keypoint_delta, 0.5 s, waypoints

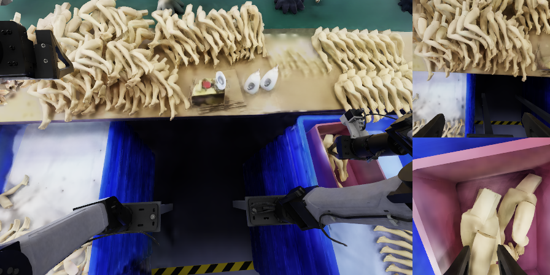R 441 572 154, -1 99 17, 100 2 -3, 33. L -287 267 219, -4 90 44, 100 0 8, 92. Camera 571, 2 95 32, 100 -2 0

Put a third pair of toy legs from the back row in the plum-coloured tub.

R495474495485499491494504491 L500500500
